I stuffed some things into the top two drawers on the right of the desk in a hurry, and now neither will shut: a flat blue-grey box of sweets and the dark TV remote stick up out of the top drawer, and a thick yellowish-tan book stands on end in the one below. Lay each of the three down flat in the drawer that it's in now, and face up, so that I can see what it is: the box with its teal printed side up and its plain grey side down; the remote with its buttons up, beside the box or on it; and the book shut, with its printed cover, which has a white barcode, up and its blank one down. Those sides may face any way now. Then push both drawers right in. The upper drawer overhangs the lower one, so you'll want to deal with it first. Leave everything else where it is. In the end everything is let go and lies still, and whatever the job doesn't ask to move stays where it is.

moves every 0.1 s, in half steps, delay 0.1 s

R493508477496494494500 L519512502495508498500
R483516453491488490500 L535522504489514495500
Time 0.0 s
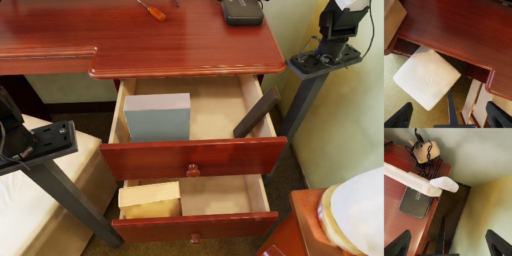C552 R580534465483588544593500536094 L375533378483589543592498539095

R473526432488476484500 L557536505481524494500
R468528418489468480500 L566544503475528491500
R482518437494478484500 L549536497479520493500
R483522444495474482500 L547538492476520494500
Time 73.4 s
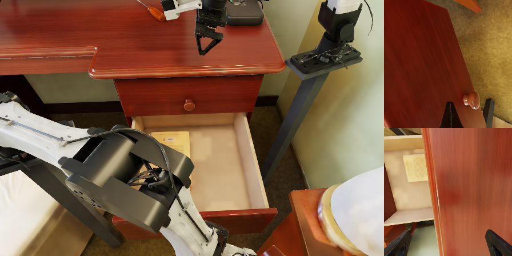C552 R507590390479597510506491599094 L516677293524582552469557424000

L509508504502500496500
L511504505
L511500505
L516496503
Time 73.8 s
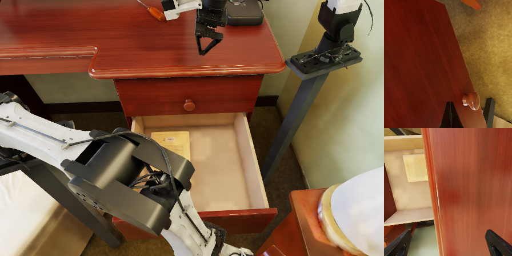C552 R507590390479597510506491599094 L515679294523582552469557424000

L517494501
L517494501
L517494501
L517494501
L514494502
L512496503
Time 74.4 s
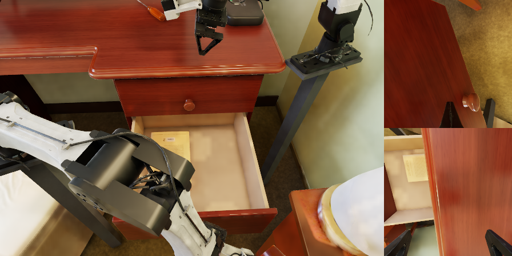C552 R507590390479597510506491599094 L517678293525582552470557424000

L507496503
L504498502
hold
hold
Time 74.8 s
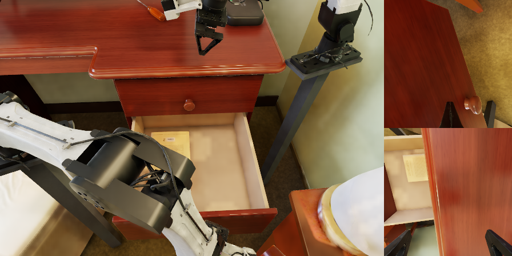C552 R507590390479597510506491599094 L518678294525581552470558424000

hold
L499500513502500501500
L499500523
L497500538504500502500
L493500547505498502500
L496496553
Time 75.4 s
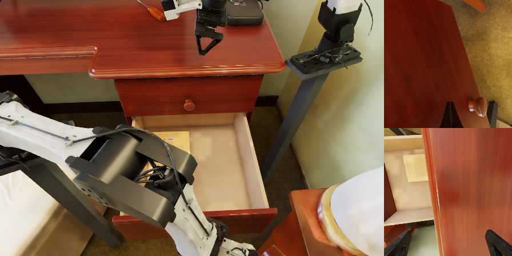C552 R507590390479597510506491599094 L517679297524581553470559425000

L502492555505500498500
L498488580509498500500
L499482602511496500500
L499478617513494501500
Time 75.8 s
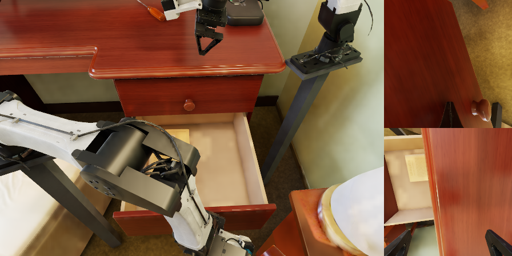C552 R507590390479597510506491599094 L517681303526581553470559425000

L499478622514494502500
L501478598514496502500
L500476594516496503500
L501474592515498500500
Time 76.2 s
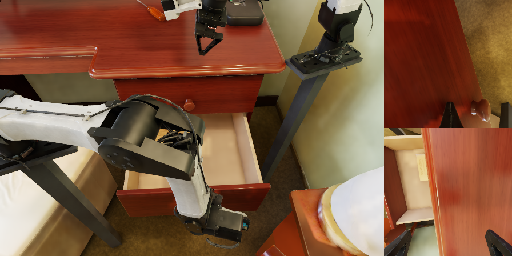C552 R507590390479597510506491599094 L516681318523580556472560425000

L501474583513500499500
L502474595513498499500
L503472604515496500500
L502472595515496500500
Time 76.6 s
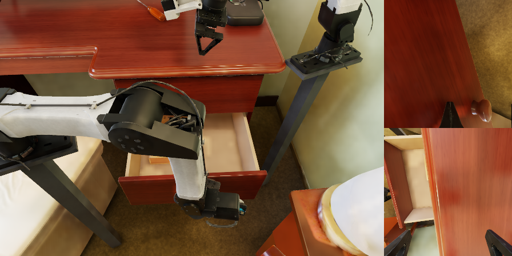C552 R507590390479597510506491599094 L515681329523579557471562427000

L502472599516496498500
L503472604516496498500
L503472593516496498500
L502474599516496498500
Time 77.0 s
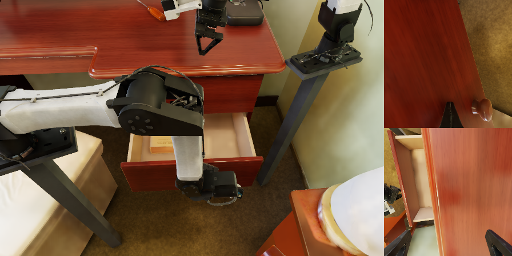C552 R507590390479597510506491599094 L514681343521577560471564429000

L503474604516496498500
L502476595517496496500
L502478599517496496500
L504480602517496496500
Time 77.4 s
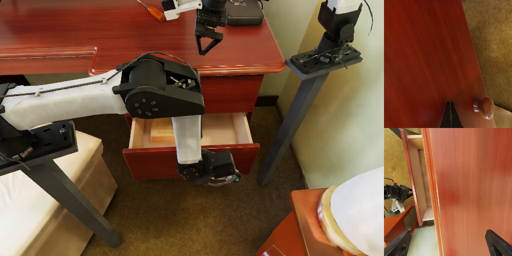C552 R507590390479597510506491599094 L514680355520575563471566431000

L503484593515496496500
L503484597515496496500
L504484602515496496500
L505484583513496495500
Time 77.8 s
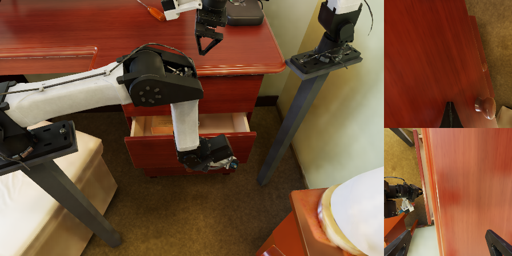C552 R507590390479597510506491599094 L513680367519572567471569433000

L506486581511496494500
L506486577511496494500
L508486562509498495500
L507486558508498492500
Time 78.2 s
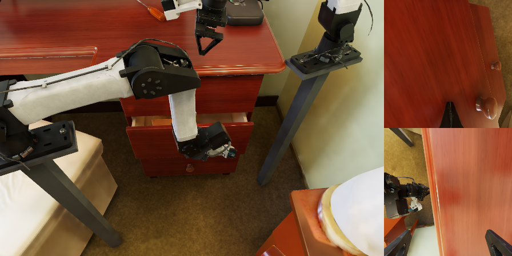C552 R507590390479597510506491599094 L513680376518570569472571435000

L507488553508498492500
L509488550506498492500
L509488543506498492500
L509488539503498493500
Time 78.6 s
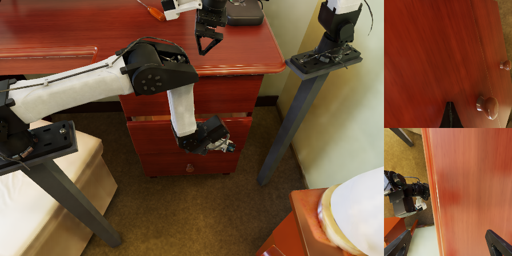C552 R507590390479597510506491599094 L512680383517569570472572437000

L510488537503498493500
L511488535503498493500
L511488535504498491500
L511488535502498490500
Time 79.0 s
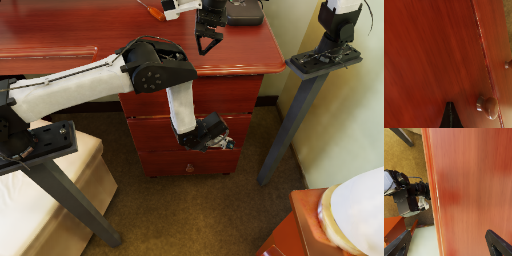C552 R507590390479597510506491599094 L512680385517569571471572437000

L510488537502498490500
L511486535502496490500
L511484535504496491500
L509482534505494489500
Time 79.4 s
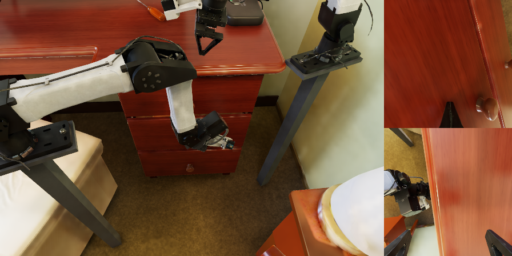C552 R507590390479597510506491599094 L513681385518570569469571437000

L508482536505494489500
L508482536505494489500
L508482536505494489500
L508480536506492487500
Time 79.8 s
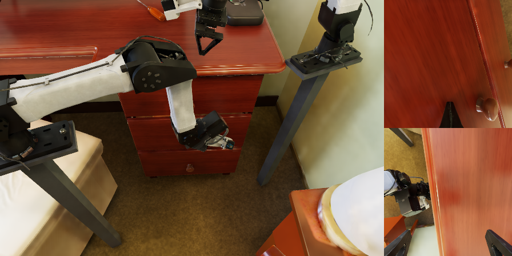C552 R507590390479597510506491599094 L513681385518570569469571436000

L508480536506492487500
L508480506506492487500
L510482476506492487500
L510480472505492489500
L510476448504494491519
L519470427502498490519
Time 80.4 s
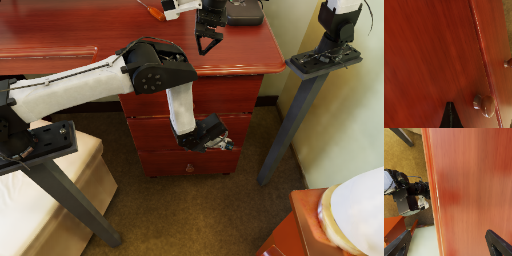C552 R507590390479597510506491599094 L511681382516568571471572437005

L520466430500498489513
L528452440501496487538
L534440456501494483538
L535438465501494483519
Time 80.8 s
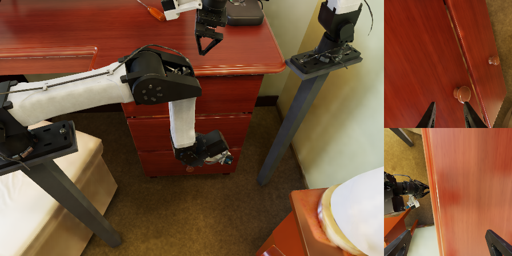C552 R507590390479597510506491599094 L510680371516568571469572438055

L531444470502494486500
L525454472500496489500
L523460473500498491539
L519462476498498490539
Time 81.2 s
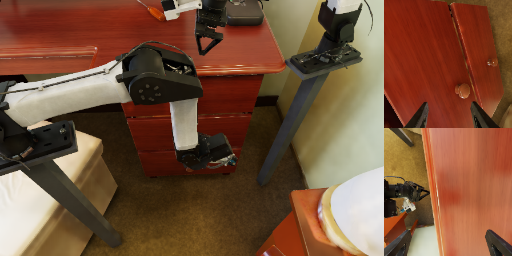C552 R507590390479597510506491599094 L511677367516567572471573438075

L521460481499498488519
L524460480499498488500
L527458479500498489500
L529460480500498489500
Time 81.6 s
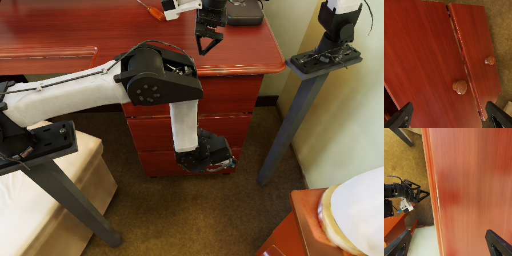C552 R507590390479597510506491599094 L511676365516567572471573438094

L526464485500498489500
L524466491498498490500
L522468494498498490500
L524468495498498490500
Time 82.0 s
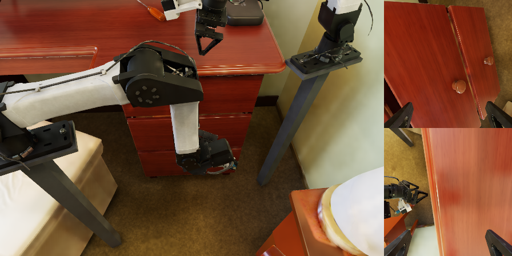C552 R507590390479597510506491599094 L511675363515567572471573438094

L524468495499500488500
L524468495499500488500
L526472496498500490500
L521482496500500491500
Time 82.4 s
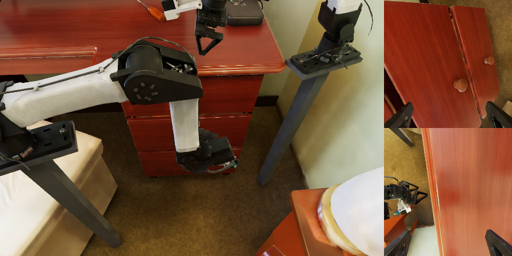C552 R507590390479597510506491599094 L512672363516567573473574438094

L511494496
L504504495
L501506498
L500504500
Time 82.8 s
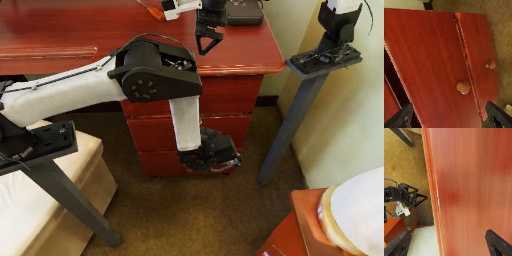C552 R507590390479597510506491599094 L514670363518566573475574438094

L500504500
L500506500
L498506499
L498506499
L498506499
L498506499
L498506499
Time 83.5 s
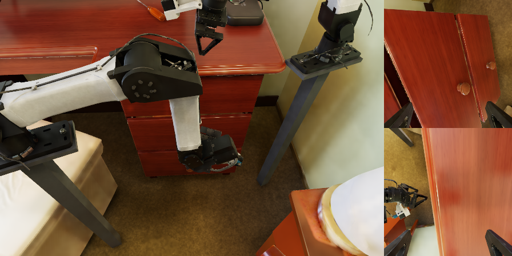C552 R507590390479597510506491599094 L515670363519566573476575438094

L496506498
L494506499
L494506499
L494506499
L494506499
L494506499
L494506499
L494504499
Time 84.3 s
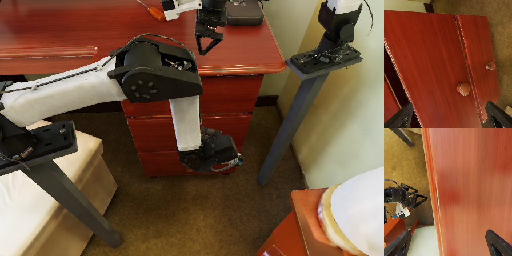C552 R507590390479597510506491599094 L515670363519566572475575438094

L496502500
hold
hold
hold
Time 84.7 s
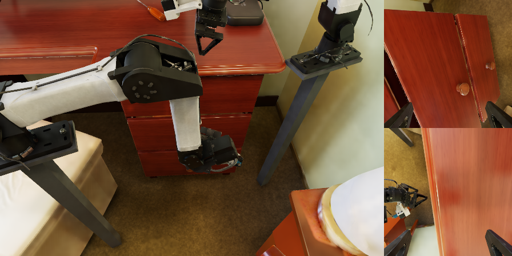C552 R507590390479597510506491599094 L515671363519566572475574438094

hold
hold
hold
hold
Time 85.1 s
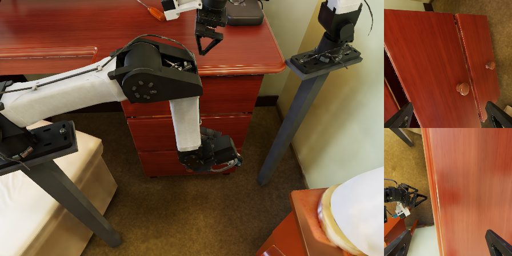C552 R507590390479597510506491599094 L515671363519566572475574438094

done
